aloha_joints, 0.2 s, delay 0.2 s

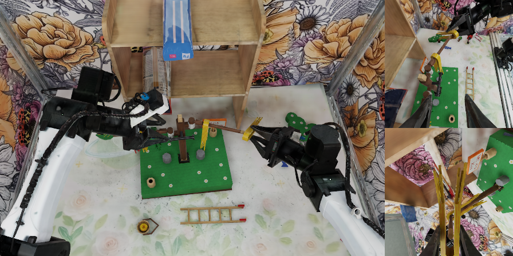R joints 5 77 52 7 -42 106, 388 -166 260, 67 71 -23, -49 18 -86, 25. L joints -15 104 118 -73 49 50, 354 75 335, 14 -82 -56, -99 -17 0, 45. Camera -8 14 926, 53 -2 -85, -2 -100 1
[-0.265, 1.811, 2.064, -1.267, 0.855, 0.874, 0.48, 0.079, 1.350, 0.905, 0.122, -0.724, 1.854, 0.27]

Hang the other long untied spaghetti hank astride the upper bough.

[-0.265, 1.811, 2.064, -1.267, 0.855, 0.874, 0.49, 0.085, 1.367, 0.905, 0.123, -0.721, 1.863, 0.21]
